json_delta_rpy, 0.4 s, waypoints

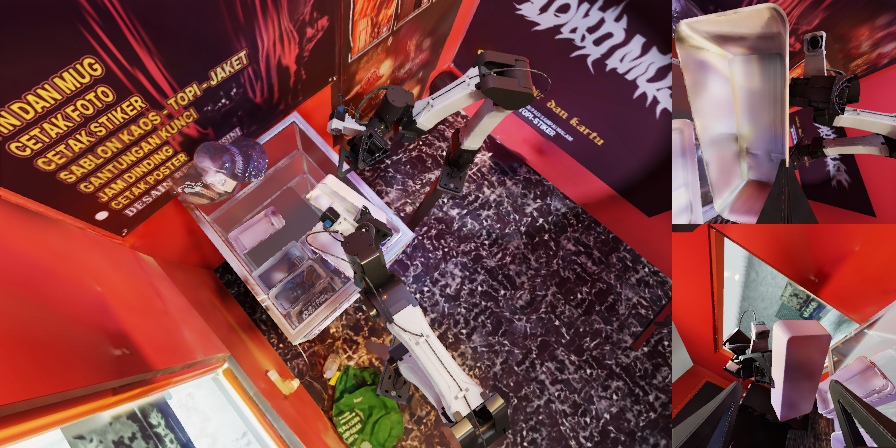R 283 -59 265, 17 98 11, 51 1 -86, 91. L 221 28 258, 29 -87 -40, -45 -49 75, 2. Camera 196 300 1022, 9 -27 -96, -94 -33 0

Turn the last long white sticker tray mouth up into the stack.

{"right": {"position": {"x": -5.7, "y": -28.4, "z": 11.0}, "rotation": {"roll": 0.1, "pitch": 0.0, "yaw": -0.1}, "grip": 1.00}, "left": {"position": {"x": 9.3, "y": 7.7, "z": -16.5}, "rotation": {"roll": 19.6, "pitch": -3.9, "yaw": 5.3}, "grip": 0.00}}
